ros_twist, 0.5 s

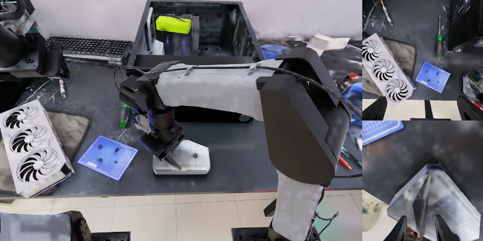R 219 40 76, -1 -1 -100, 72 -70 0, 38. L 274 280 303, 47 0 -89, 3 -100 2, 92. Camera -67 10 564, 63 -3 -77, -3 -100 1

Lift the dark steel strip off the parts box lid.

right_twist: {linear: {x: 0.001, y: 0.001, z: -0.021}, angular: {x: 0.00, y: 0.00, z: 0.00}}
right_gripper: {position: 0.038}
left_twist: {linear: {x: 0.000, y: 0.000, z: 0.000}, angular: {x: 0.00, y: 0.00, z: 0.00}}
left_gripper: {position: 0.092}
